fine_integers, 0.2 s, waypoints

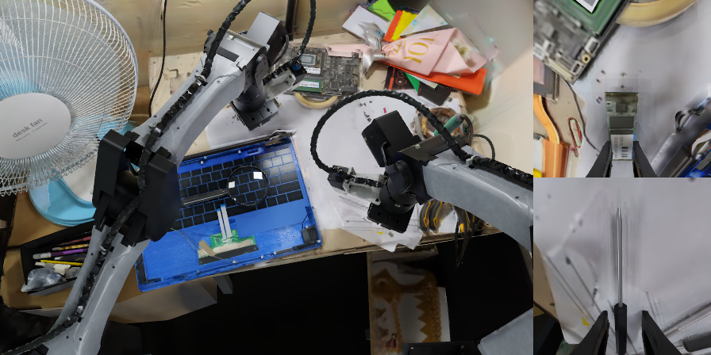R 267 -204 14, 4 -1 -100, 90 -44 4, 31. L 471 26 17, 15 -7 -99, -86 -51 -10, 21. Camera 29 17 810, 36 -1 -93, -4 -100 0
26658,-20357,1369,26469,16430,425,3142,47069,2578,1713,-26990,15516,-2592,2087

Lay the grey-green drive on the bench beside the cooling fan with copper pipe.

25685,-20163,3438,26359,17126,-44,3282,46904,2192,-11,-26817,16192,-2630,936
